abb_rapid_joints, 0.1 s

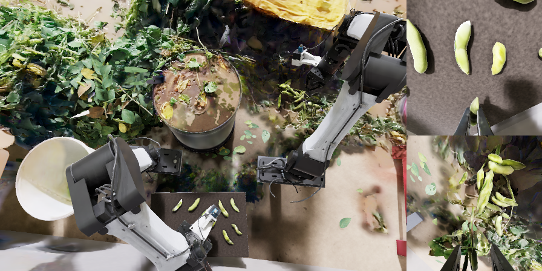R joints -16 127 83 -63 -4 -70, 318 -310 169, -25 15 -95, 75 -59 -30, 35. L joints -142 101 54 -44 0 -108, -219 61 196, 2 1 -100, -57 -82 -2, 10. Camera -71 5 927, 22 7 -97, 9 -99 -6
T_ROB_R: MoveAbsJ [-16.3,127.0,83.2,-63.2,-4.0,-69.8], vmax, fine, tool0;
T_ROB_R: g_MoveTo 35.0;
T_ROB_L: MoveAbsJ [-142.5,100.6,54.1,-44.5,-0.1,-108.2], vmax, fine, tool0;
T_ROB_L: g_MoveTo 9.6;

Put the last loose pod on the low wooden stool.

T_ROB_R: MoveAbsJ [-16.5,126.8,77.5,-57.5,-4.6,-67.6], vmax, fine, tool0;
T_ROB_R: g_MoveTo 35.9;
T_ROB_L: MoveAbsJ [-142.9,104.0,52.7,-39.7,0.0,-108.6], vmax, fine, tool0;
T_ROB_L: g_MoveTo 7.8;
